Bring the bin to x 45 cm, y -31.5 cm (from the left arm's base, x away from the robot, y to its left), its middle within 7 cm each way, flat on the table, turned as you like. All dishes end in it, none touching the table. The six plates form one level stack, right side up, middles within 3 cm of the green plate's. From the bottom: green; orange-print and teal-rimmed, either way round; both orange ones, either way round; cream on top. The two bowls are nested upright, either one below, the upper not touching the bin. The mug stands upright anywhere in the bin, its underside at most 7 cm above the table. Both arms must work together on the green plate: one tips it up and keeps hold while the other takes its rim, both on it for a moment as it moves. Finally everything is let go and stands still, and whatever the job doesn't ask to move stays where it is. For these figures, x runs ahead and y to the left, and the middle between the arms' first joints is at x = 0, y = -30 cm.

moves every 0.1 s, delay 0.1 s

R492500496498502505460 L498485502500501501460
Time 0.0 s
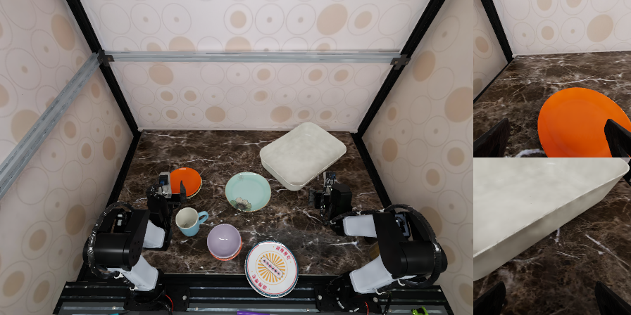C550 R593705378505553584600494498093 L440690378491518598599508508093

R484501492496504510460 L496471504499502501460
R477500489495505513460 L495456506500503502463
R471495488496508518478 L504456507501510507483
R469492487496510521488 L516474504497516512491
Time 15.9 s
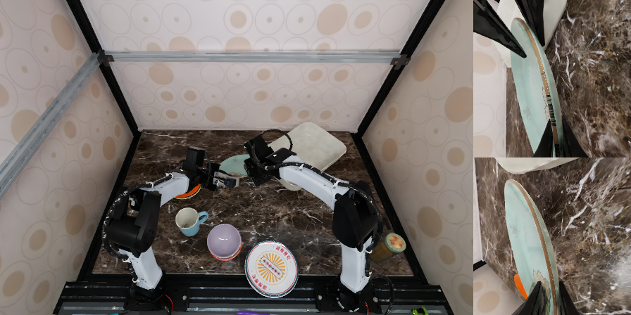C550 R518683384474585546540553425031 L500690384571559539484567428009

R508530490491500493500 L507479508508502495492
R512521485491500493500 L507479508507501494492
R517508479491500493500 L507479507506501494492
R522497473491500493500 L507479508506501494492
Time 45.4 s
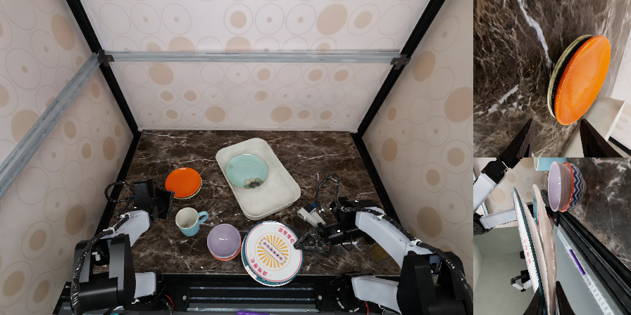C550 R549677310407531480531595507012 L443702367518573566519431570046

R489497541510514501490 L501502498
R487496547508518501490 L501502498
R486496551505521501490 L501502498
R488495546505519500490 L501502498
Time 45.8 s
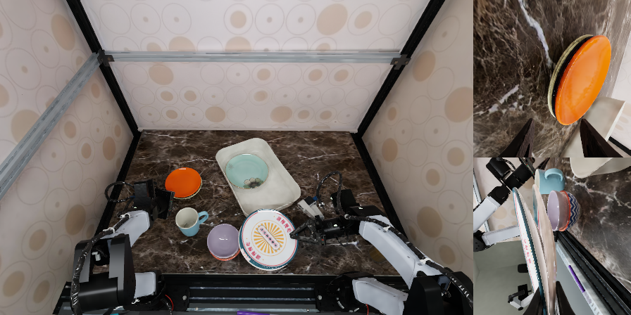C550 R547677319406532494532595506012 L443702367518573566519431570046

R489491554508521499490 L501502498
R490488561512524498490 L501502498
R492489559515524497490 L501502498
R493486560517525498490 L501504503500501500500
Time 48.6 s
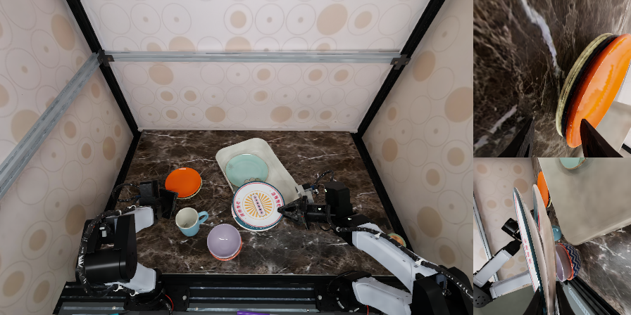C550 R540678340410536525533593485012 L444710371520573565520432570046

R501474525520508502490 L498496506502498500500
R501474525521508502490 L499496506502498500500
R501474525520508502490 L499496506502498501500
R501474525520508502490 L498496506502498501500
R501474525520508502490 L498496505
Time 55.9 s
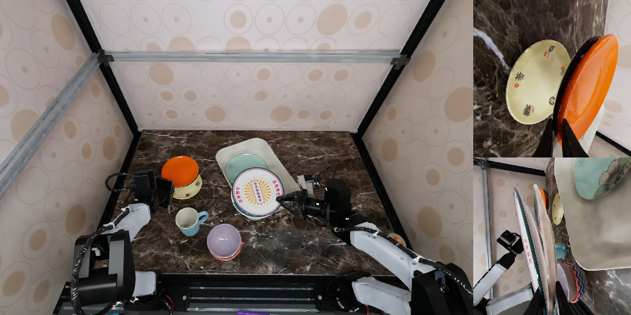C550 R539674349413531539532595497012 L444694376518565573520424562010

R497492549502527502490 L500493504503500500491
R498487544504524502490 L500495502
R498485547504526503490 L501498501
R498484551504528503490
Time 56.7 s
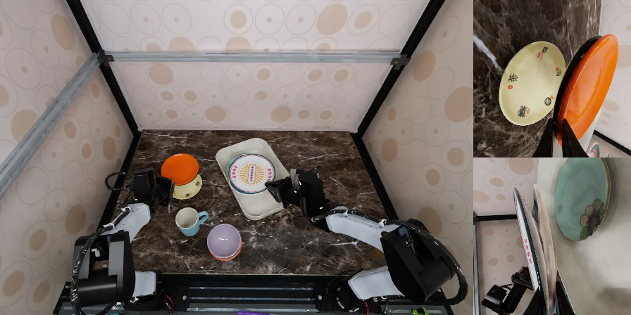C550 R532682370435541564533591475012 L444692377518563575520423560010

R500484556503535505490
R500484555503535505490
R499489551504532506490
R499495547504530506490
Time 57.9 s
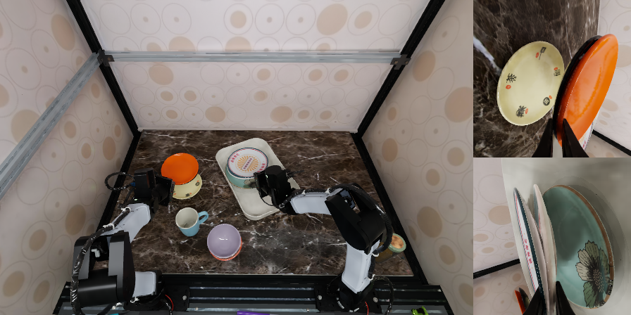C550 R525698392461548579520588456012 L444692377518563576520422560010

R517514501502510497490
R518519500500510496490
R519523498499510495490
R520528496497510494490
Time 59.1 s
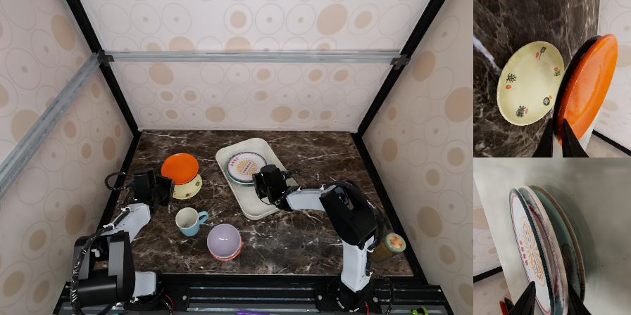C550 R524705392465560572525580446031 L444692377518563576520422560010

R535547470472507479500
R537538465479507482500
R542536458482507483500
R545534451482507482500
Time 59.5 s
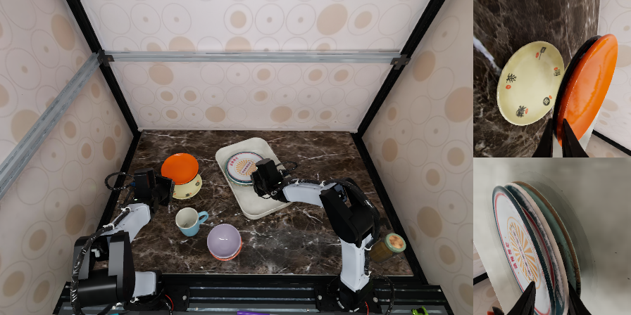C550 R523706392468569565529572437031 L444692377518563576520422560010

R546535453482507482500
R544518457482506482500
R540499460483506483500
R539478460485504486519
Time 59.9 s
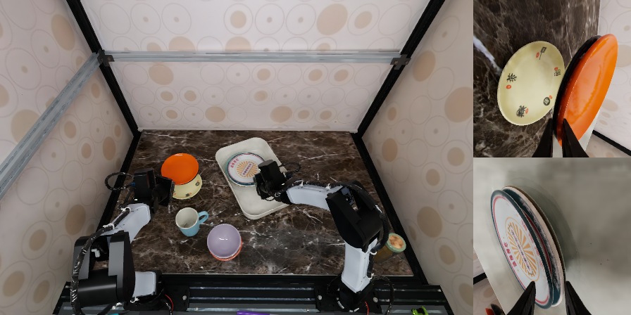C550 R526704387470572562530569434031 L444692377518563575520422560010

R539469459485502487519
R551482450482499485510
R563499440477496481500
R560524445476497479500
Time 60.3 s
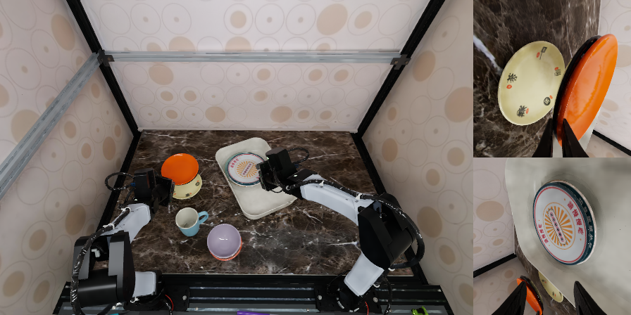C550 R528681383463567564528574439049 L444692377518563575520422560010

R550541454477500479500
R537553461478501479500
R533555465479503480500
R544547458478501480500
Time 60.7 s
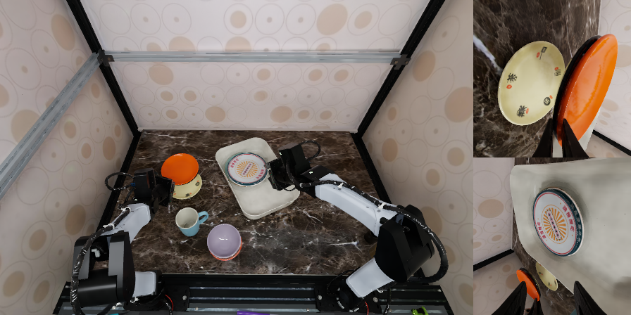C550 R534675379462570560532571438049 L444692377518563575520422560010

R544545460479501481500
R551539452478498480500
R548539456480500481500
R543543458480501481500
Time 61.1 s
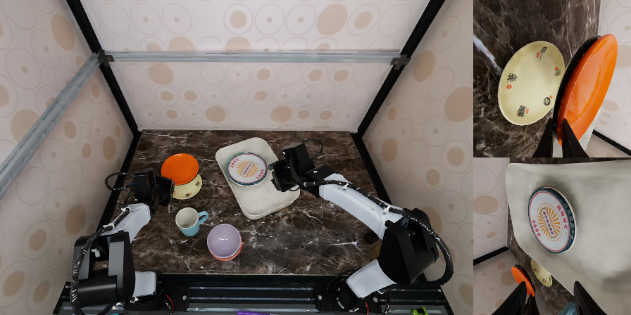C550 R537674376461572557536569437049 L444692377518563575520422560010

R545544453478500481500
R543547455478501481500
R542547458479502482500
R547541453478500481500
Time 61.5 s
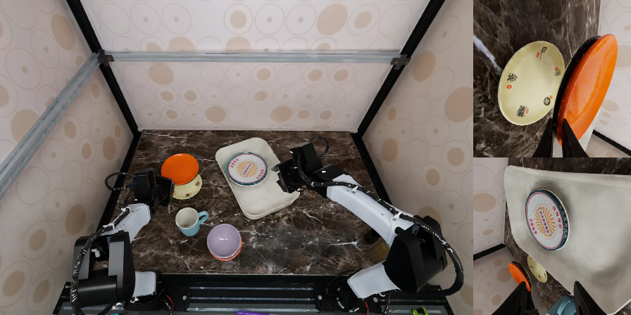C550 R541673374460574555539568438049 L444692377518563575520422560010

R544543455478501482500
R541544457478502482500
R545541451478500482500
R542543453477500482500
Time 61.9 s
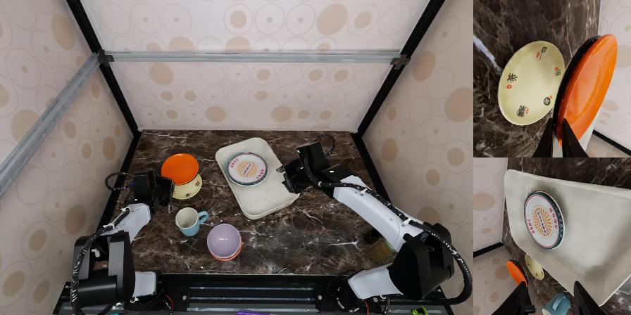C550 R545671371460575553542566438049 L444692377518563575520422560010

R540543456478502482500
R543540451477500482500
R539542454477500483500
R548535447476499483500
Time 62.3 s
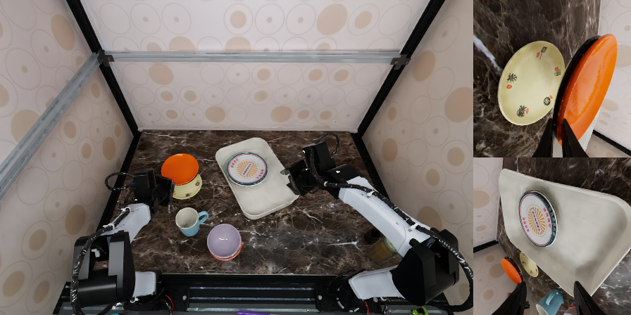C550 R549670368461577550546564438049 L444692377518563575520422560010

R542536451477499483500
R546533446476498483500
R546531444476497483500
R541531448477498484500
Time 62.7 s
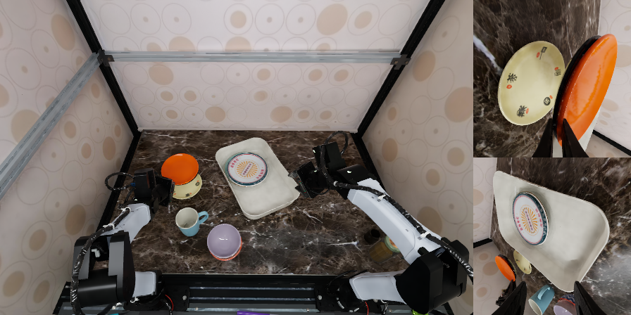C550 R555669364461580547550561438049 L444692377518563575520422560010

R535530451477499485500
R534529453478498486500
R537529454478499486500
R538527455479499485500
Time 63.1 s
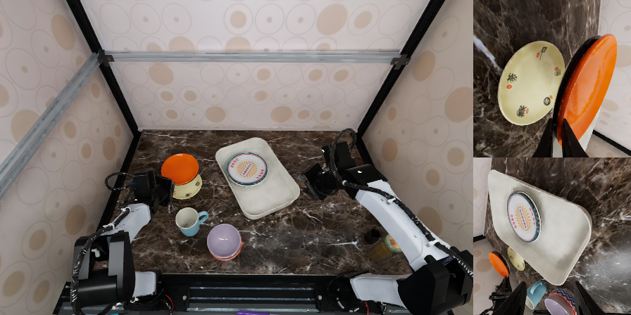C550 R560667360462581544554558439049 L444692377518563575520422560010

R534526455479499486500
R530528455479499487500
R529530456478500487500
R528530456478500488500
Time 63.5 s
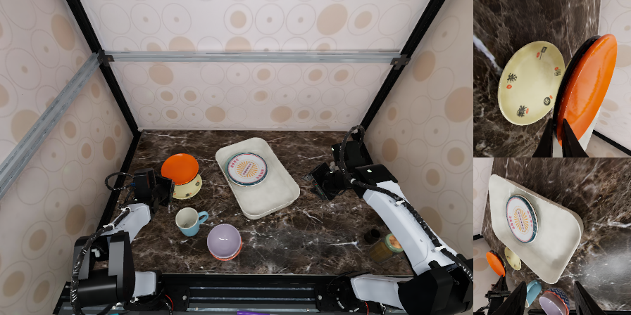C550 R565665359463582544558557441049 L444692377518563575520422560010

R527529457478500488500
R527528457478500488500
R524529457478501489500
R521530457478502489500
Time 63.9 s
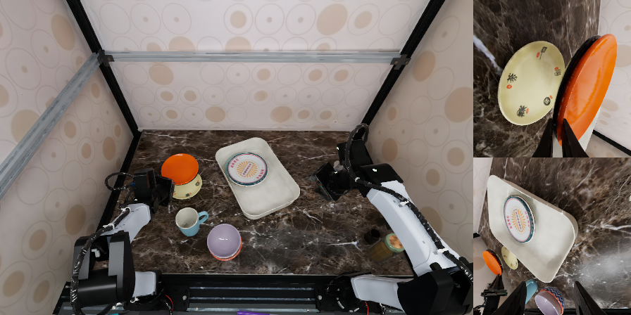C550 R568664358464583543560556443049 L444692377518563575520422560010

R519532458478502490500
R518532459478503490500
R518533460478503490500
R518533460478503490500
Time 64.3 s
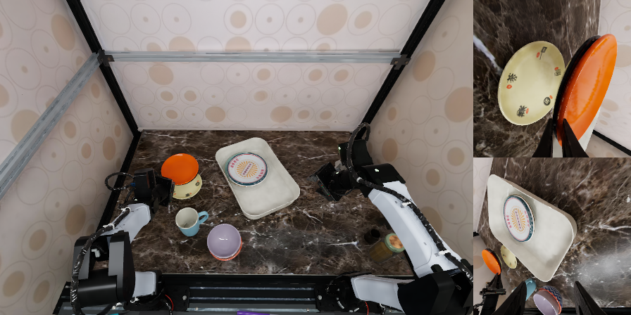C550 R569664358464583543561556444049 L444692377518563575520422560010

R518533460478503490500
R518533460478503490500
R518533460478503490500
R518533460478503490500
R518532461478503491500
R516530464480503492500
R513524468482502493500
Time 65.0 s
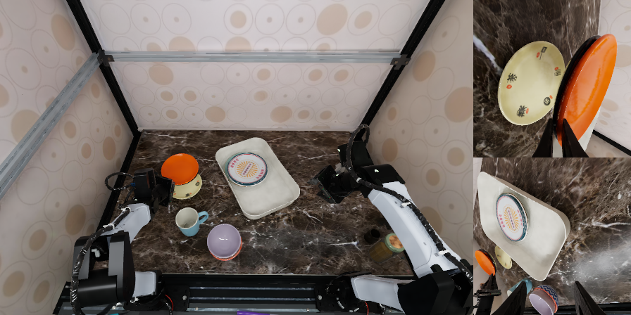C550 R570666355466586539562552441049 L444692377518563575520422560010

R510520471484502494500
R509519472485502495500
R509518473485501495500
R508518473485501496500
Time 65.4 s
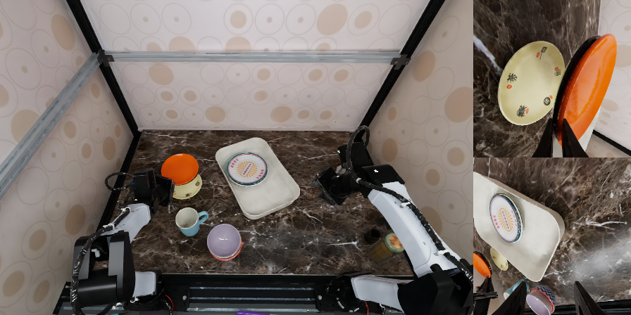C550 R571667354468587538562549439049 L444692377518563575520422560010

R508518473485501496500
R508518473486501496500
R508518473486501496500
R508518473485502495500
R508518474486502495500
R508518474485501496500
R508518474485502496500
R507518474485501496500
R508518474485501496500
R507518474485501496500 L514490503498499501491
R508518474485501496500 L527480505497497502491
R508518474485501496500 L537473509497497502491
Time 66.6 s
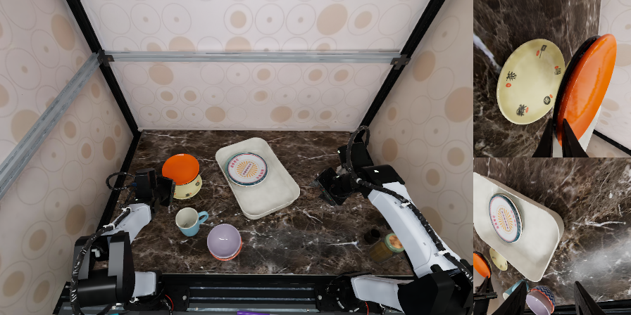C550 R571667354468587538562549439049 L447692377519564574521423561010

R508518474485501496500 L534467514499495502491
R508518474485502496500 L525469517501492501491
R508518474485502496500 L524478516499491501491
R508518474485502496500 L525487515498491501492
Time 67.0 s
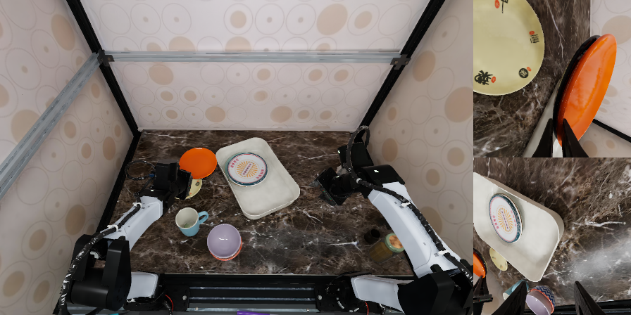C550 R571667354468587538563549439049 L463683380523563574524422559010

R508518474485502496500 L526494515496491502491
R508518474485502496500 L530498514496492502491
R507517475486501496500 L530498515496492502491
R506515478488501497500 L528496516497492502491
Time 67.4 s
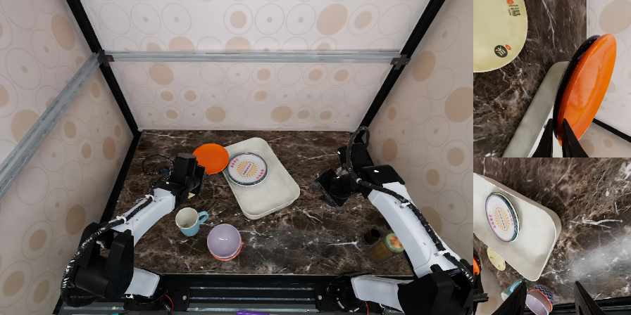C550 R571668352469588536563547438049 L476680382523565573523424560010

R505512482490501497500 L528495518498492502491
R504509485491501498500 L529495518498492502491
R503508486492501498500 L528496517498492503491
R503508486492501499500 L529497517498492503491
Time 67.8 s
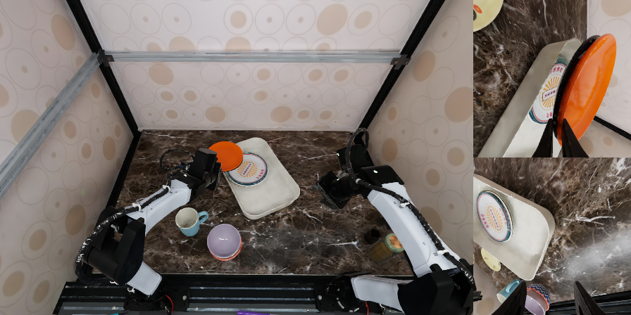C550 R572670351470590533563544436049 L490679385525566571523425562010

R503507487493501499500 L529498517499491503491
R503508487493500499500 L528498518499491502492
R502508487493500499500 L526507518500492501491
R502507487493500499500 L523516518501492501491
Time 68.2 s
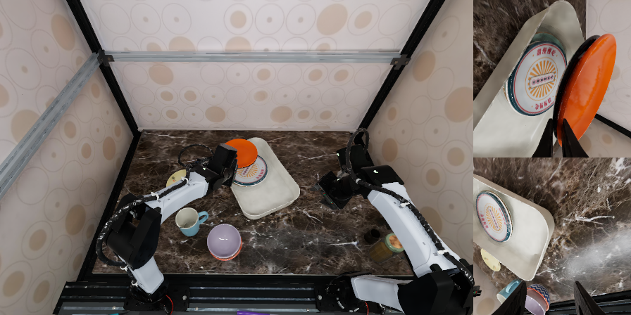C550 R572670351471590533563544436049 L504679388526566570522425563010

R502507487493500499500 L513517516502492502491
R502507487493500499500 L506523516503492501491
R502507487493500499500 L500525517506492500491
R502507487493500499500 L496530516506492501491
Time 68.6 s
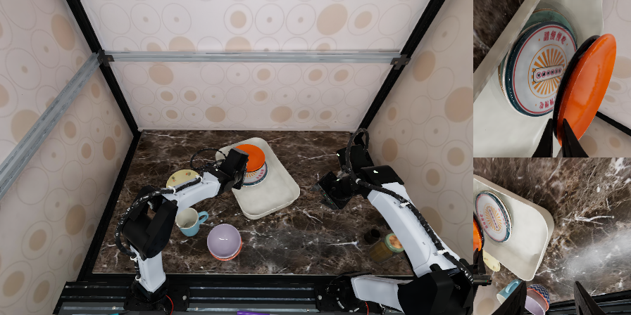C550 R572670351471590533563544436049 L512686389527568568522427565010

R502507487493500499500 L491542511503493503491
R502506488494500499500 L489539508501493505492
R502505491495500499500 L487533504499493506492
R501503495497500499500 L487524502499494506491
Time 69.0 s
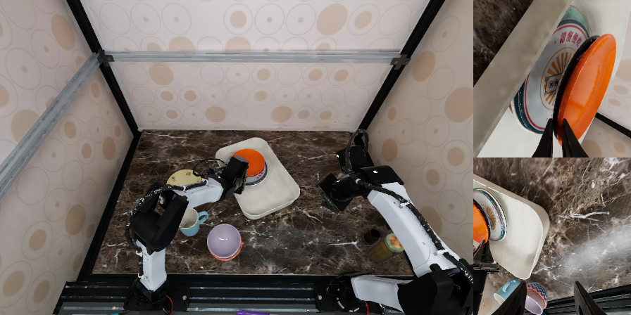C550 R573671348471591529563541434049 L512697390526569568521427565010

R500501497 L487518503500494505492
R500501498 L487520502499494506492
L487523501498494507491
L486526500497494507492
